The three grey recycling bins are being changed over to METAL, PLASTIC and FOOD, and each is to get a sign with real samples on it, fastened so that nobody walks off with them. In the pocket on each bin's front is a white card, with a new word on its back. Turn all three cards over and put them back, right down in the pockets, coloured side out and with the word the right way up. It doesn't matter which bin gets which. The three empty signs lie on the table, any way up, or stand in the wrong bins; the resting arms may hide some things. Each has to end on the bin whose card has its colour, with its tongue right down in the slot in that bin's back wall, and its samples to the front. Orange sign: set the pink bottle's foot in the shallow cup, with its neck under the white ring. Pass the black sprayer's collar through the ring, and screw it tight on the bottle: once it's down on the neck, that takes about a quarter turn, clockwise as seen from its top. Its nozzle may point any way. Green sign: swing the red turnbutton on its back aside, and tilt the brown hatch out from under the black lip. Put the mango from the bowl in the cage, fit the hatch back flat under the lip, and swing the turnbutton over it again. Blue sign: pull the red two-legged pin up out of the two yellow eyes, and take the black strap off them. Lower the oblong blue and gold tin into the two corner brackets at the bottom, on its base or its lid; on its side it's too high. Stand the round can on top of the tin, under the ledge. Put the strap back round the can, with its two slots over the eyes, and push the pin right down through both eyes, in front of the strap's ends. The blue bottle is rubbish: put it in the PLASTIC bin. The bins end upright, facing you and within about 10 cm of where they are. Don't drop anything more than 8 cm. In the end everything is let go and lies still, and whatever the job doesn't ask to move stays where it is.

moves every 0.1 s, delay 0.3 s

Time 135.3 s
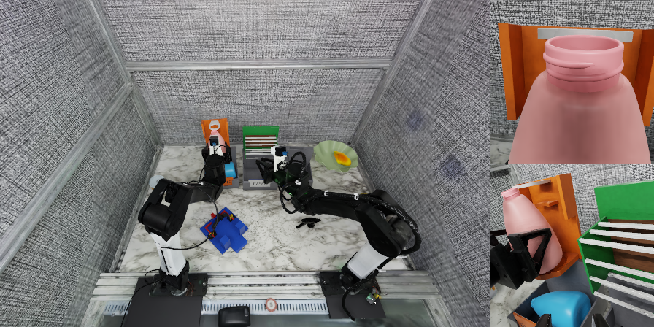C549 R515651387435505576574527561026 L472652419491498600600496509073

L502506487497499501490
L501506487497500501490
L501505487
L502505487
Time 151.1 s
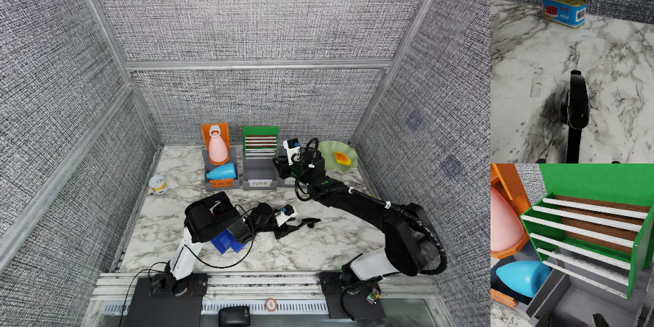C549 R531651390443528577582521553026 L559701342593533514518490402039

L515488502508500494500
L513485502507500494500
L511482502507500494500
L509481502507500493500
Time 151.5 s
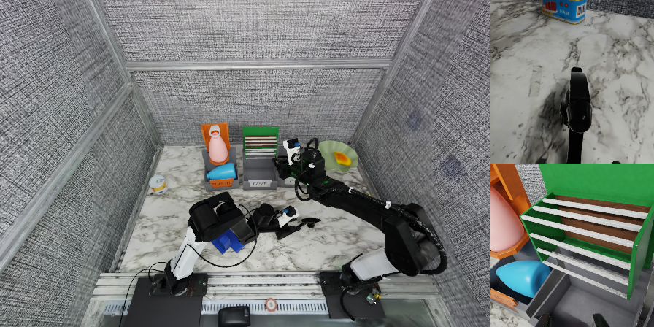C549 R531651390443528577582521553026 L560703342593534514518492402039

L508482501506500494500
L508482501506500494500
L508482501506500494500
L507483501506500494500
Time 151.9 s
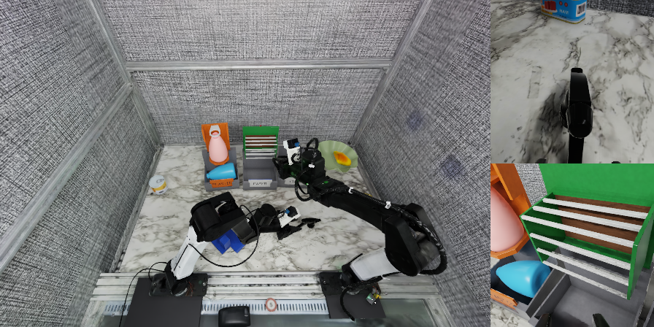C549 R531651390443528577582521553026 L561703342593533515518493402039

L506485501505500494500
L503490501503499496500
L502494501
L500498501
hold
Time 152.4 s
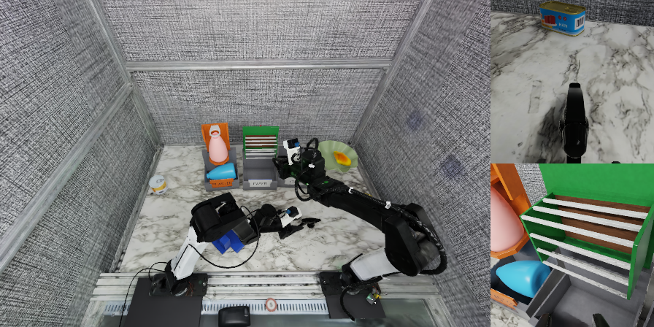C549 R531651390443528577582521553026 L563699342595528516518497402039

hold
hold
L508503502
L516505503
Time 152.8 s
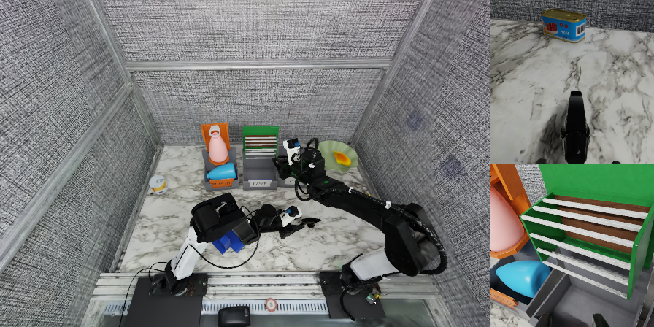C549 R531651390443528577582521553026 L563699342595527517518497402039

L514506503
L513513501498500503500
L510517501497500504500
L512518502497500504500
L508516500497500504500
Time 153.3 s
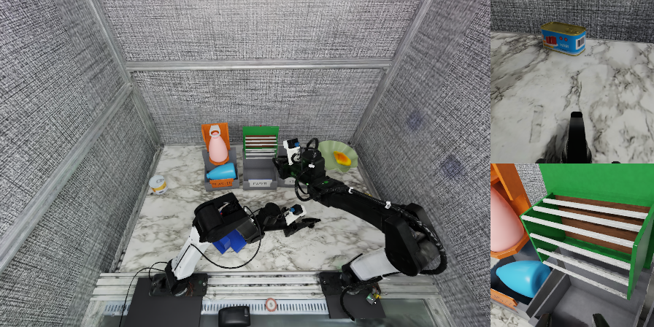C549 R531651390443528577582521553026 L568696343596523517517499402039

L506515499496500504500
L505515499497500504500
L507515500497500504500
L507516500497499504500
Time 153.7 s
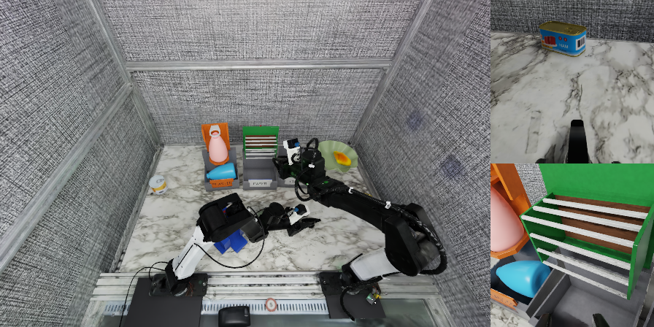C549 R531651390443528577582521553026 L571698344596524516517499401039

L507516500497499504500
L505515500497500504500
L502514500496500503500
L500514500496500503500
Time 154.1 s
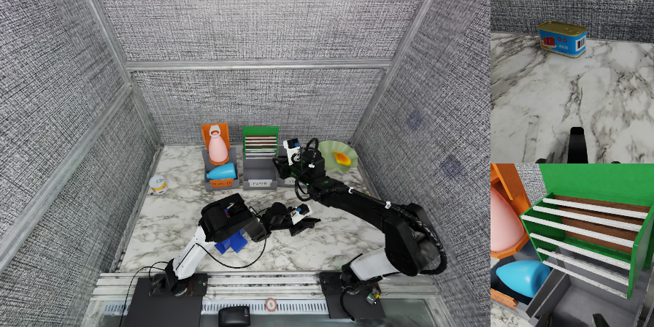C549 R531651390443528577582521553026 L575698345596524517517500402039

L499514499496500503500
L498513499497499503500
L498511499497499503500
L498511499497499503500
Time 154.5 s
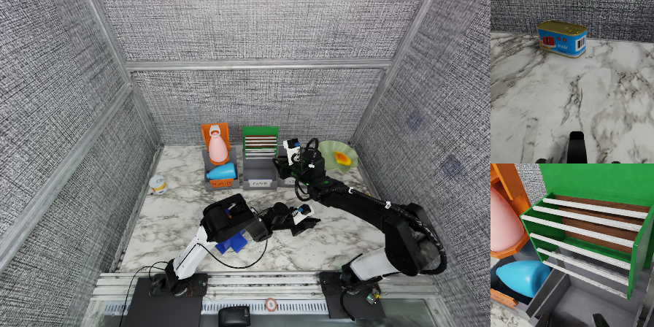C549 R531651390443528577582521553026 L575699345596524517517499401039

L498511499497500503500
L499509499497500502500
L499506499
hold
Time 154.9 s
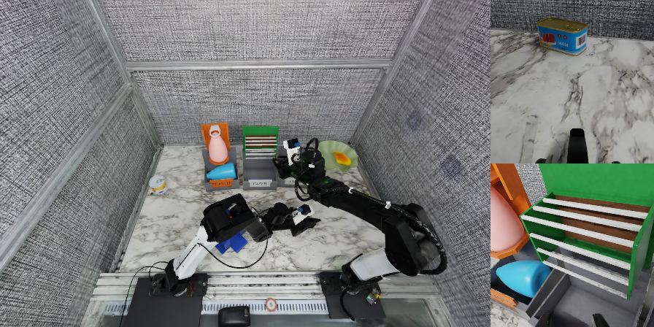C549 R531651390443528577582521553026 L575701345595526517518498402039

hold
hold
hold
hold
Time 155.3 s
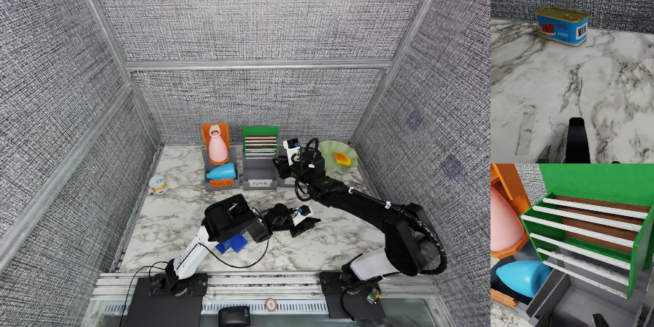C549 R531651390443528577582521553026 L575702345595527516518497402039

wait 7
L500499500501500500461
L500498500501500500461
L500498500501500500484
L500499500500500500488
L500499500500500500488
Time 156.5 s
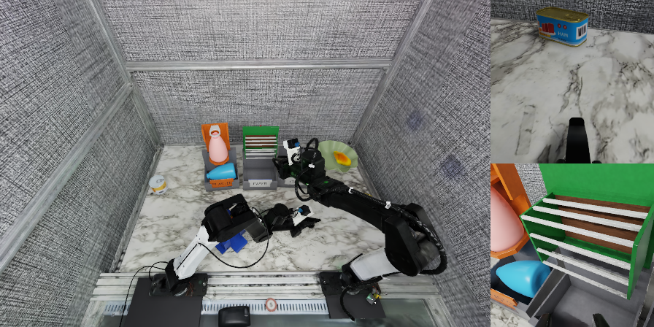C549 R531651390443528577582521553026 L575702345595527517518497402013

L500499500500500500488
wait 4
R487493501499499502500 L500489500
R474486502499499503500 L500480500
R472483503499499504500 L500478500
R467480508499500505500 L497468500501499499490
R467483511497502505500 L494462499501497498490
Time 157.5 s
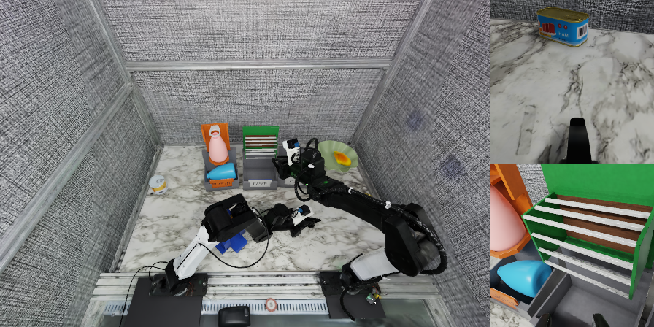C549 R527648389440526576580522556026 L575701345594528517518496402013

R464485511496502504500 L481463499499492497490
R465485509495502504500 L469466498498486496490
R473489509495503503500 L466474497497485496490
R486497509495504502500 L465473499497482494490
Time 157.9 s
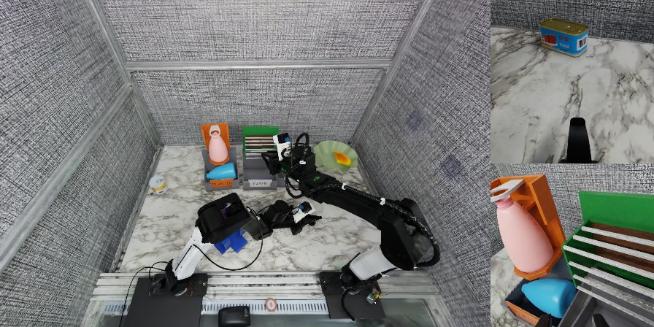C549 R515640390437522574577526558026 L572692345594527520522497402013

R495505508495504500500 L465468502498481492490
R500509507496504499500 L466466503499481491490
R500508507497503498500 L465463505499480490490
R499507507497502498500 L463464506499479490490
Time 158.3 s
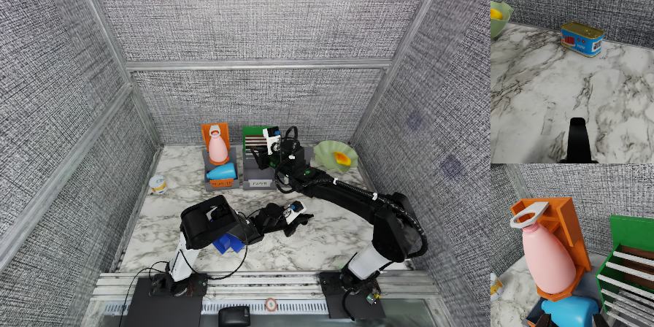C549 R510636390437520575577529557026 L560688343590528534537493407013

R499507506497502498500 L465469505499480492490
R499506505498502499500 L463470507499479491490
R500503503 L461472508498478492490
L464480508498480493490
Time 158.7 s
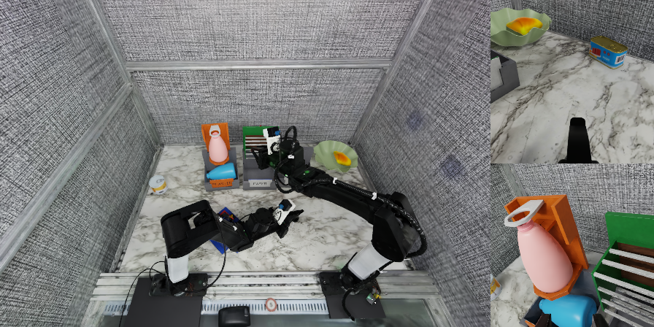C549 R509638392438523575578529555026 L550678344584522550553490416013

L462480510498479493490
R499498500 L460482511498478494490
L464486510498481495490
L462484513499480494490
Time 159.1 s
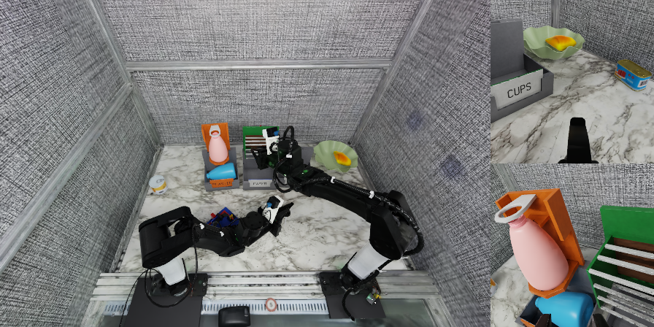C549 R510638392439523576579529554026 L539670347574516565567485427013

L460486515499478494490
L466491513498482496490
L464488515499480495490
L461487518499479494490
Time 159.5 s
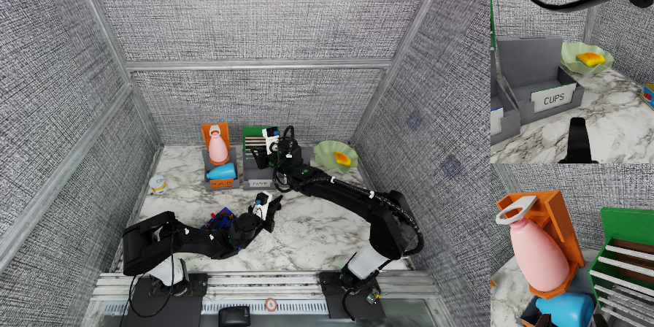C549 R509638392439523576579529554026 L529664351562512578578481441013

L466492515499482496490
L463490517500480495490
L459489519500478495490
L465492516500481496490
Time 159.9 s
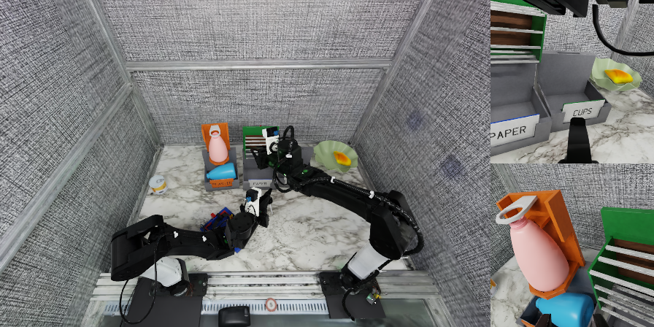C549 R509638392439523576579529554026 L520659355548508587586476454013

L462488516500480495490
L460486517500479494490
L466488515500482494490
L464484517501480493490
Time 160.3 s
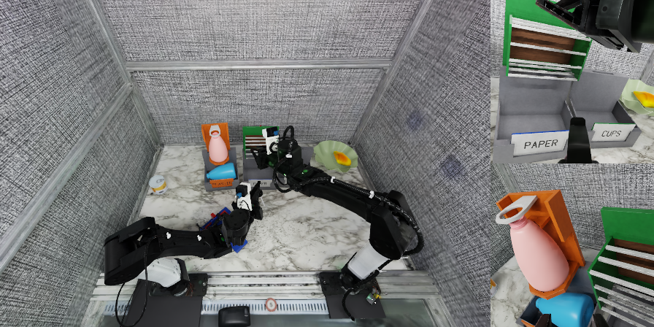C549 R509638392439523576579529554026 L512656359534506594591473468013

L464481518501479493490
L469482516501482494490
L469478518500482493490
L468478520500482493490
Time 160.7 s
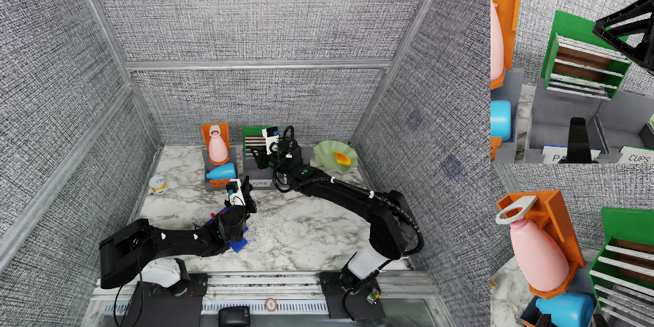C549 R509638392439523576579529554026 L500652365514503599594468488013

L471480519500485495490
L472480521499486495490
L474479524498487496490
L476478524497488496490
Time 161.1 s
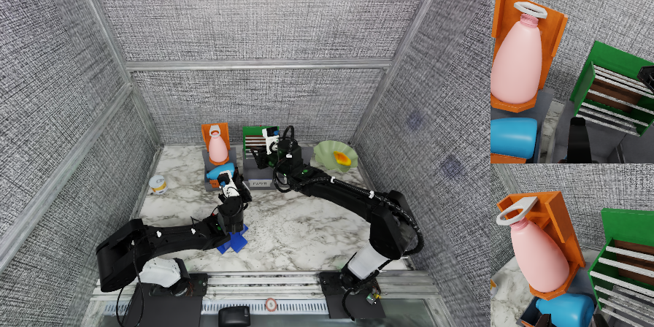C549 R509638392439523576579529554026 L491646372497502600592462503013

L479478527497489497490
L481482528495490498490
L482483532494491499490
L484483534493492499490
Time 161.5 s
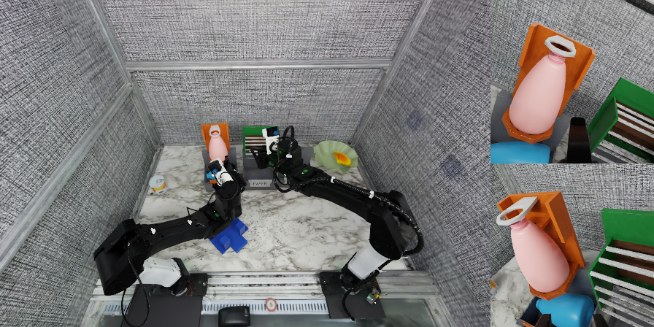C549 R509638392439523576579529554026 L483636380484503599589456515013

L485484534492493499490
L487485535492494499490
L491494525492497500490
L491495525492497501490
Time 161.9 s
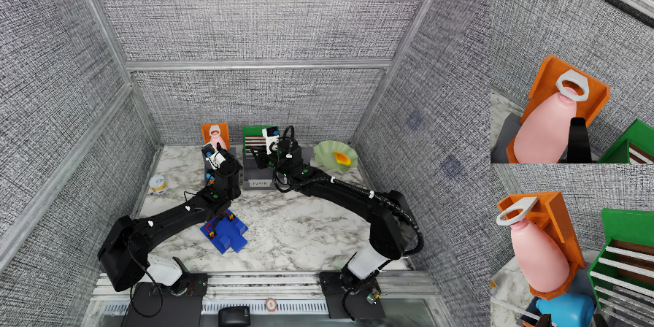C549 R509638392439523576579529554026 L477628389474505596585453525013

L490493527492496500490
L488486533492495499490
L487484533493495498490
L487487529492495499490
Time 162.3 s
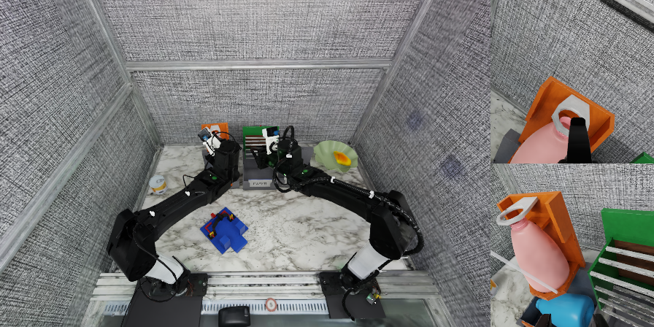C549 R509638392439523576579529554026 L473622400468511594582453533013

L491498519493497500490
L492501518493497501490
L492503517493497501490
L493499517494497500490
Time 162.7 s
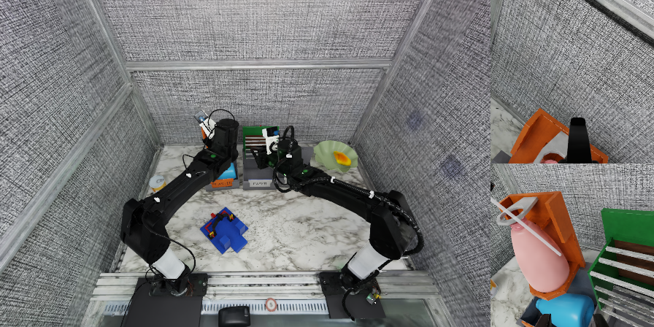C549 R509638392439523576579529554026 L470615408464514592579451538013

L494507511495498500490
L495514506496499500490
L496518504496500500490
L497520505497500501490
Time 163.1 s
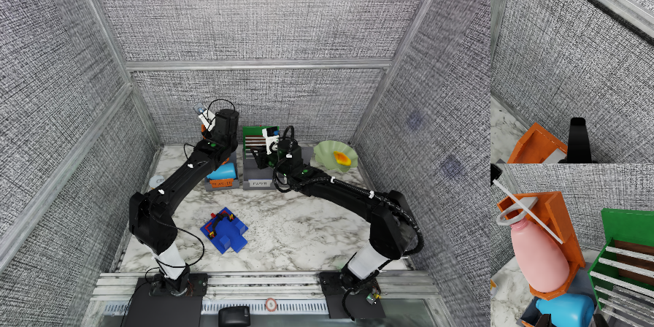C549 R509638392439523576579529554026 L468614413462517591577452542013

L497520504
L498518504
L498514503
L497512503
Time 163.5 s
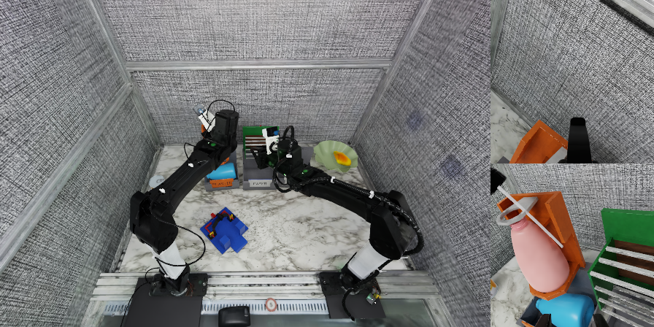C549 R509638392439523576579529554026 L468618413462519590578454543013

L497508503
L497506502
L496503502
L496504502
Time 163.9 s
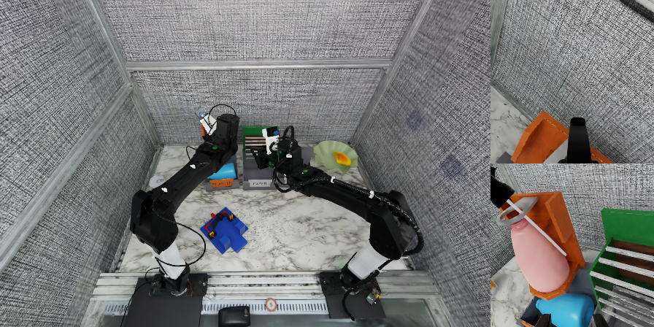C549 R509638392439523576579529554026 L468621414462519590578454543013

L496504502
L496504501
L497504501
L499503501
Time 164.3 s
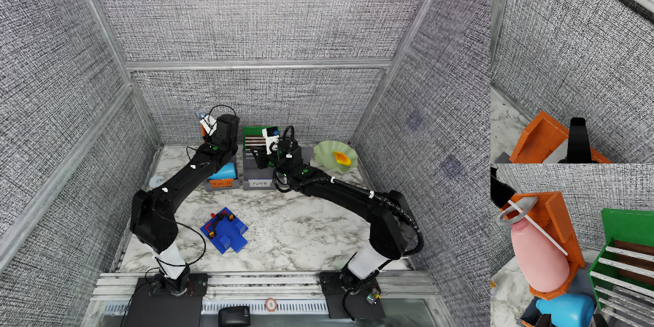C549 R509638392439523576579529554026 L468621414462519590578453542013

hold
hold
hold
L496491497497500501490
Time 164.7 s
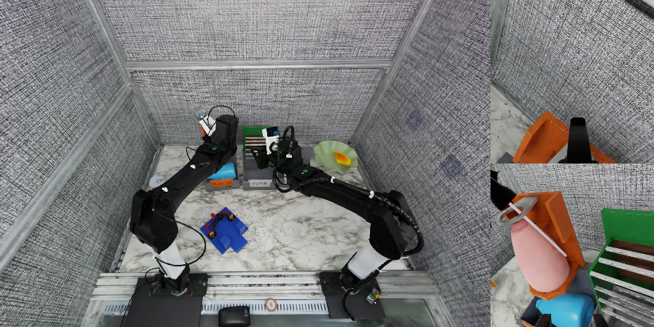C549 R509638392439523576579529554026 L467622414462519590578454543013

L491482494495501502490
L487469491496501502490
L485459489
L485457486
L484454484
L484452483499502502490
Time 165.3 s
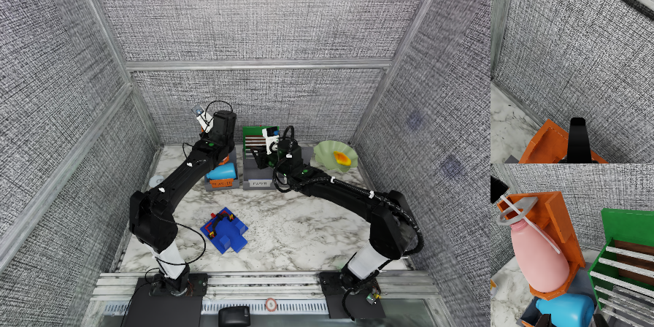C549 R509638392439523576579529554026 L465617414461522590578456544013

L483451483499502503490
L492459488498506507490
L501468493497509511490
L511481499494513516490
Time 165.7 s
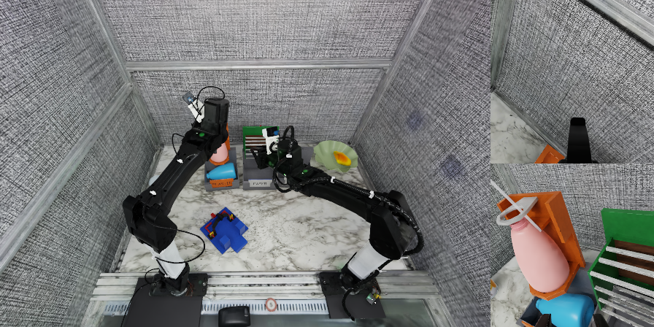C549 R509638392439523576579529554026 L460601411462520590579455543013

L517488503493514518490
L520490505492515520490
L522493508492516520490
L523497509491516521490
